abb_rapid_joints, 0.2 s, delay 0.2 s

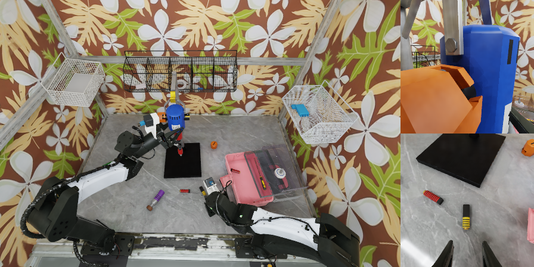R joints 63 56 19 -7 25 22, 185 -102 70, 66 38 -64, 50 -87 0, 33. L joints -27 84 48 56 30 -9, 349 29 352, 50 -82 29, -85 -52 -1, 62. Camera -127 -66 871, 64 1 -77, 2 -100 0
T_ROB_R: MoveAbsJ [62.8,55.6,18.7,-7.1,25.4,21.8], vmax, fine, tool0;
T_ROB_R: g_MoveTo 32.7;
T_ROB_L: MoveAbsJ [-27.5,84.4,48.3,55.9,29.8,-9.0], vmax, fine, tool0;
T_ROB_L: g_MoveTo 61.9;

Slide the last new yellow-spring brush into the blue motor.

T_ROB_R: MoveAbsJ [60.5,65.9,15.5,10.1,22.7,19.0], vmax, fine, tool0;
T_ROB_R: g_MoveTo 33.3;
T_ROB_L: g_MoveTo 49.9;
